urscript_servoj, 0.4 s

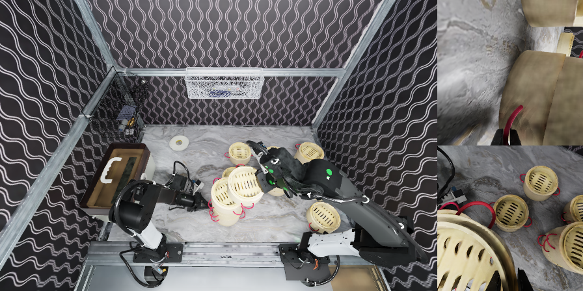R joints 59 75 96 -76 19 22, 202 -88 329, 56 30 -78, 49 -87 2, 16. L joints -8 95 26 -2 60 -22, 194 104 27, -6 -88 -48, -1 -48 88, 7. Camera -115 57 895, 62 0 -79, 0 -100 0
servoj([1.0293, 1.3014, 1.6830, -1.3324, 0.3366, 0.3864]) # right
rq_move(212) # right
servoj([-0.1464, 1.6514, 0.4516, -0.0319, 1.0522, -0.3791]) # left
rq_move(235) # left

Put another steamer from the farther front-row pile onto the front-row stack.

servoj([1.0361, 1.4147, 1.7695, -1.2123, 0.2302, 0.2582]) # right
rq_move(255) # right
rq_move(242) # left
